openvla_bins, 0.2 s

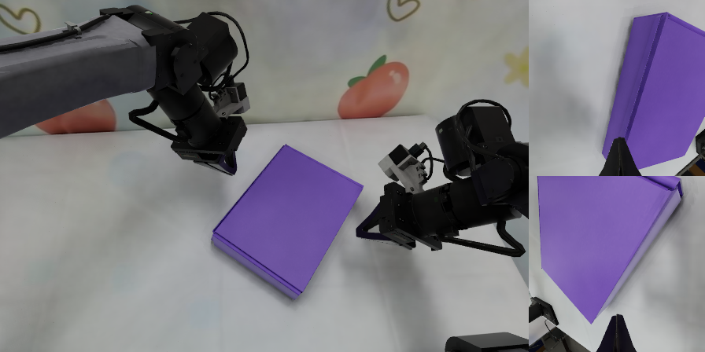R 152 83 489, -58 34 74, 81 38 45, 0. L -56 -14 536, 34 56 76, 89 9 -46, 0. Camera 541, 6 -53 -85

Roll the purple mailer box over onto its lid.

129 131 130 121 136 139 0 127 127 132 127 135 138 0
